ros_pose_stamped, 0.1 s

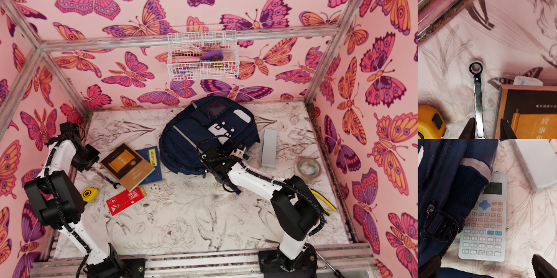R 339 -145 91, 52 -30 -80, -54 -84 -4, 93. L 400 440 80, 18 7 -98, 79 -61 10, 25. Camera -96 -45 983, 54 -1 -84, -5 -100 -3
right_pose: {position: {x: 0.3386, y: -0.1453, z: 0.0911}, orientation: {x: 0.908, y: -0.273, z: 0.309, w: 0.071}}
right_gripper: {position: 0.0928}
left_pose: {position: {x: 0.3996, y: 0.4403, z: 0.0798}, orientation: {x: 0.892, y: 0.442, z: 0.097, w: 0.007}}
left_gripper: {position: 0.0250}

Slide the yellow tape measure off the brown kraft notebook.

right_pose: {position: {x: 0.3302, y: -0.1396, z: 0.0906}, orientation: {x: 0.909, y: -0.283, z: 0.291, w: 0.093}}
left_pose: {position: {x: 0.3897, y: 0.4420, z: 0.0779}, orientation: {x: 0.884, y: 0.465, z: 0.049, w: 0.015}}
left_gripper: {position: 0.0245}
